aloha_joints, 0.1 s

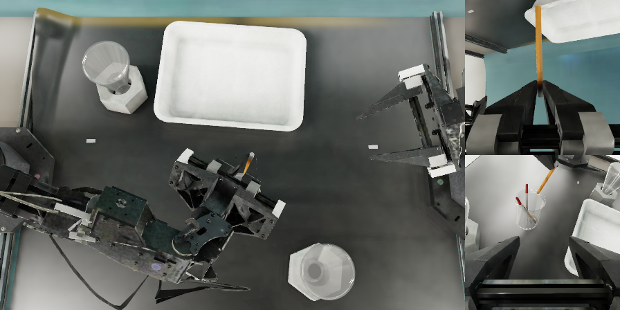R joints -37 -45 64 76 46 -108, 31 -194 227, -19 89 -40, 93 30 23, 55. L joints -21 16 -2 52 75 85, -11 -14 214, 68 -36 -64, 48 88 1, 5. Camera -161 -1 813, 26 1 -96, 2 -100 -1
[-0.364, 0.283, -0.032, 0.903, 1.301, 1.476, 0.07, -0.640, -0.780, 1.121, 1.320, 0.797, -1.893, 0.81]

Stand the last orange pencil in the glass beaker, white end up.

[-0.365, 0.283, -0.028, 0.906, 1.299, 1.473, 0.00, -0.639, -0.780, 1.121, 1.321, 0.797, -1.893, 0.81]
